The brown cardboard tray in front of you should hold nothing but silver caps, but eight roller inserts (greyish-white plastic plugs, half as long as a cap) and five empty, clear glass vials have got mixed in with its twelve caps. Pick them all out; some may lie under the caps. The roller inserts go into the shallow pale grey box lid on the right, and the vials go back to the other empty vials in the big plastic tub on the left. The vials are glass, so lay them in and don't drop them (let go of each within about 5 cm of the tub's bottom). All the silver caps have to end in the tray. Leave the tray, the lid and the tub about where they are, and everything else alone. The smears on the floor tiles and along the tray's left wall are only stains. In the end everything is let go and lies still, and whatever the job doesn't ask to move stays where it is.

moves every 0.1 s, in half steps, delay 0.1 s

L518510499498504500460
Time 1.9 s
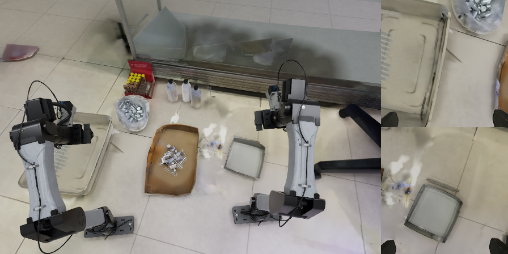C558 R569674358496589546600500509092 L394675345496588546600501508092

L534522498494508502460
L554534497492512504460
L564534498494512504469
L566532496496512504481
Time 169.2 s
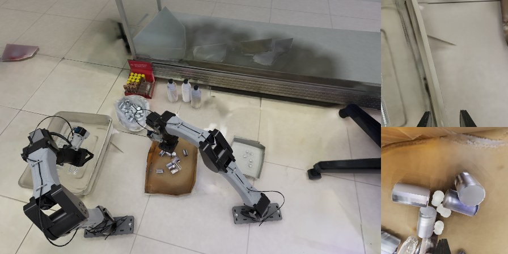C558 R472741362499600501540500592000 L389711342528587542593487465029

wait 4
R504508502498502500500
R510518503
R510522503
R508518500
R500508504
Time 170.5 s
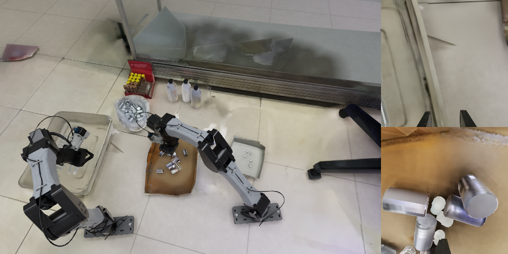C558 R472745361500600500540500592000 L389711342528587542593487465029

R502504504500500500531
R502510502500500502519
R502516500
R502518500
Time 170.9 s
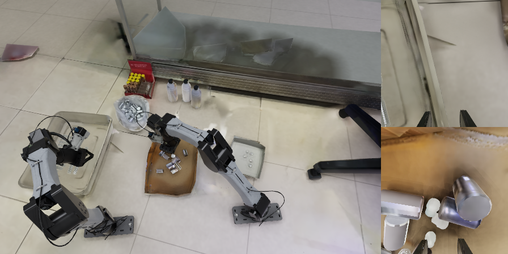C558 R472746362500600501540499592031 L389711342528587542593487465029

R500520500
R500518500
R502518502
R506518502
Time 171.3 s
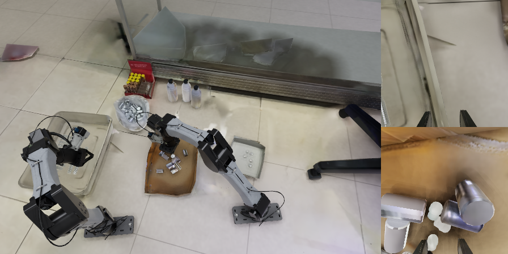C558 R471746362498600501540500592031 L389711342528587542593487465029

R506514500
R506508502500500498475
R504506502500500500475
R504506500500500500491
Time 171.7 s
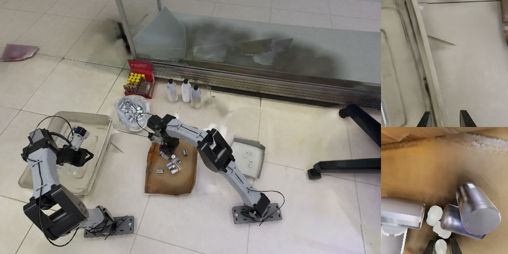C558 R471747362498600501540500592016 L389711342528587542593487465029

R504504500
R504504498
R502504498
R502504498
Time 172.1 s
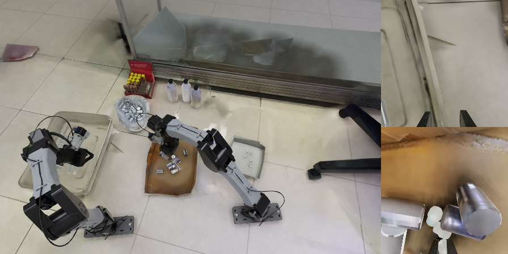C558 R471748362498600501540500592009 L389711342528587542593487465029

R502502498
R502484498
R502464498
R506424496
R506384498
R518378507507498508500
R537388510509498513500
